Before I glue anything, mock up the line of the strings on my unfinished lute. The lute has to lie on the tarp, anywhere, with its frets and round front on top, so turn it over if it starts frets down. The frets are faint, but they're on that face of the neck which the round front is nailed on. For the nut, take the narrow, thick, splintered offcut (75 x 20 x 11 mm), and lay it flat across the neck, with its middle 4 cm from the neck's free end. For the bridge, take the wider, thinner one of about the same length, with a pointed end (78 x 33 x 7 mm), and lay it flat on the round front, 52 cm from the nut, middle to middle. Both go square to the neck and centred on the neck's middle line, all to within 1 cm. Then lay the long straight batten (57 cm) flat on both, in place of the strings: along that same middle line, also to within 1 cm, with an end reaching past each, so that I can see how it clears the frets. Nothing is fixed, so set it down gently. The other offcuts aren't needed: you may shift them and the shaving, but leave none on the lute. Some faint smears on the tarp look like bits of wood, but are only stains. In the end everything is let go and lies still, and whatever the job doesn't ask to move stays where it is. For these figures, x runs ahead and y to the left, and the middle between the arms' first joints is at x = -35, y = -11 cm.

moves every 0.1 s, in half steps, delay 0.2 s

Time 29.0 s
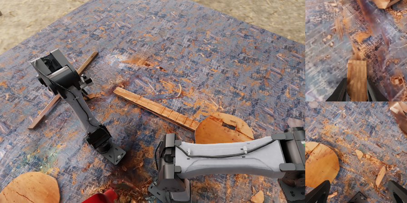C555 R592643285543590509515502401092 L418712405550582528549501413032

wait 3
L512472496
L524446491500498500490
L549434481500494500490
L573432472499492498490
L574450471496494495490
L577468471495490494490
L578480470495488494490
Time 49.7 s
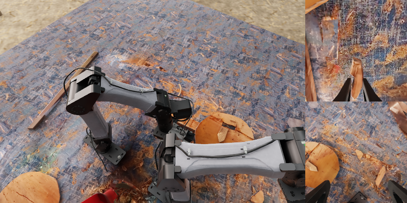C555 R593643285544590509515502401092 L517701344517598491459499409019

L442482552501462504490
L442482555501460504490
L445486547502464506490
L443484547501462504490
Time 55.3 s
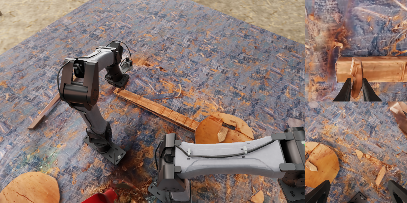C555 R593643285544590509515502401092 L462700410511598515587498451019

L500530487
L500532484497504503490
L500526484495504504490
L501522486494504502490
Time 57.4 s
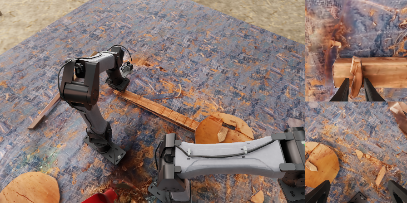C555 R593643285544590509515502401092 L462704408509599514586500450051

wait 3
L500480500
L500460500
L491440502
L484420505
L455424508500498500500
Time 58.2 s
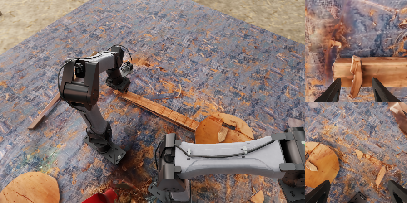C555 R593643285544590509515502401092 L462701410509599515586500449052

L429434504500496500500
L435454499
L435470496497498500500
L434478502497500497500
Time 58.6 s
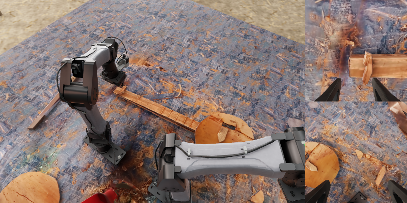C555 R593643285544590509515502401092 L454695412507598516588501452052

L419482509499498496500
L437486508
L444492507498500494500
L442492511
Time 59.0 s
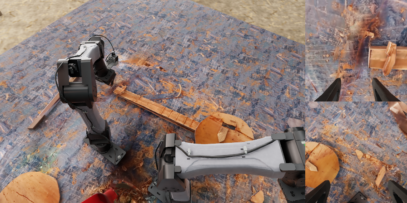C555 R593643285544590509515502401092 L441695413505599515589502454052

L426492517501500494500
L438490512
L440492512501500494500
L437492518
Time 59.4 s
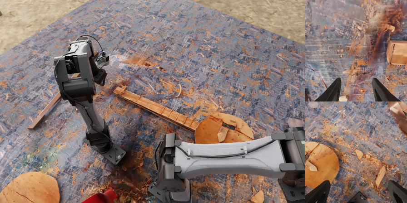C555 R593643285544590509515502401092 L431696415505599515590502456052

L421494520501496494500
L439492514501498494500
L440492512501498494500
L437492515502500493500
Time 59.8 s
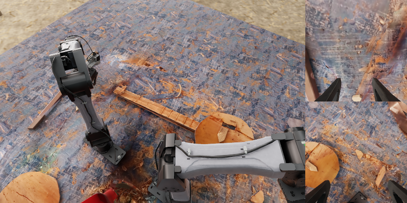C555 R593643285544590509515502401092 L419698418505599514591502458052

L420494516502496493500
L438494509501498494500
L442496508499498493500
L444498510499500493500
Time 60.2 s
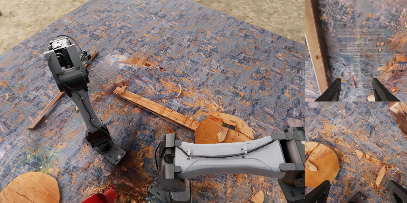C555 R593643285544590509515502401092 L406699421503599516591503459052

L436500511499498493500
L444500501499496493500
L460504499498498491500
L473506499500498490500
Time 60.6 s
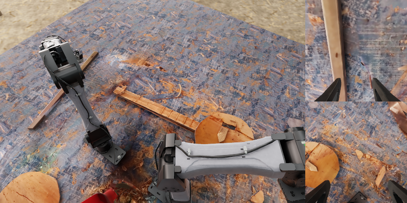C555 R593643285544590509515502401092 L396701423503599516592504460052

L479508499500498490500
L480506498500498490500
L483500501502498493500
L483498504502498493500
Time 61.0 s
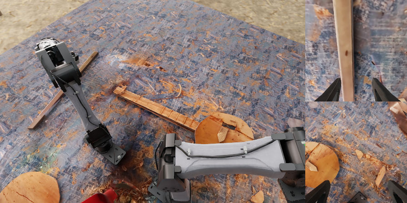C555 R593643285544590509515502401092 L393705423504599514592502460052

L484498503502496493500
L481500505503496495500
L483500504503496495500
L485496504503496495500
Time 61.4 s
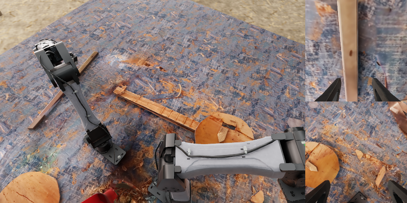C555 R593643285544590509515502401092 L391706423504599514592502461052

L487492506505498496500
L488488507505498496500
L489488506506498495500
L489488506506496495500
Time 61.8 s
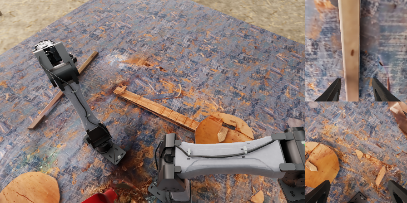C555 R593643285544590509515502401092 L390707423504599513592501460052

L491490505503496495500
L495492504503496495500
L501494502
L508500494
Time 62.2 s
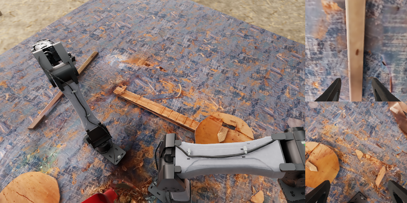C555 R593643285544590509515502401092 L388705425505599516592502462052

L506500492
L505500493
L503500495
L502500496
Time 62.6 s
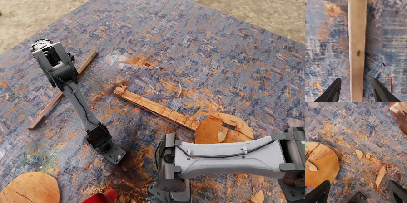C555 R593643285544590509515502401092 L389705424506598516592500462052

hold
hold
hold
hold
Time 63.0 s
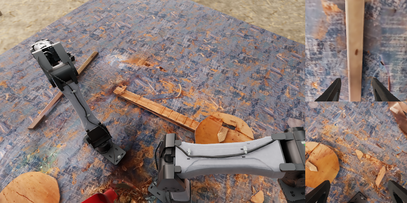C555 R593643285544590509515502401092 L389706424507599515592499462052

L497510500500500503500
L497518500
L497524500498502504500
L496530501
L494534499
L496536501
L496536498
L496532501
L496526501
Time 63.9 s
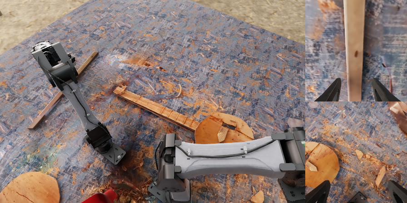C555 R593643285544590509515502401092 L389709424508599515592498462052

L494520502
L494518499
L496516498
L496516498
